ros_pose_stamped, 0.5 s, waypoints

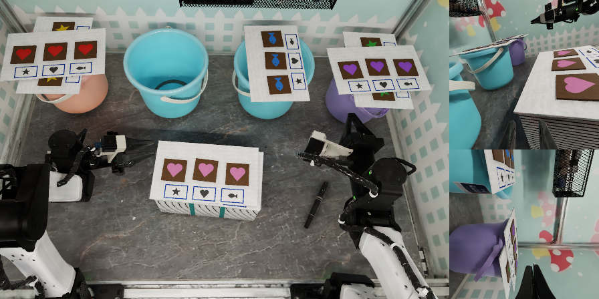R 372 -323 242, 100 0 -1, 1 0 100, 0. L 345 152 129, 21 -98 -1, -96 -20 -20, 19. Camera 3 -1 873, 42 -4 -91, -1 -100 5
right_pose: {position: {x: 0.3724, y: -0.3228, z: 0.2416}, orientation: {x: 0.502, y: 0.505, z: 0.497, w: 0.496}}
right_gripper: {position: 0.0000}
left_pose: {position: {x: 0.3447, y: 0.1516, z: 0.1287}, orientation: {x: 0.503, y: -0.502, z: 0.589, w: 0.385}}
left_gripper: {position: 0.0194}

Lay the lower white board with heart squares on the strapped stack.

right_pose: {position: {x: 0.3734, y: -0.3221, z: 0.2415}, orientation: {x: 0.501, y: 0.506, z: 0.496, w: 0.497}}
left_pose: {position: {x: 0.3448, y: 0.1513, z: 0.1344}, orientation: {x: 0.493, y: -0.508, z: 0.596, w: 0.379}}
left_gripper: {position: 0.0195}
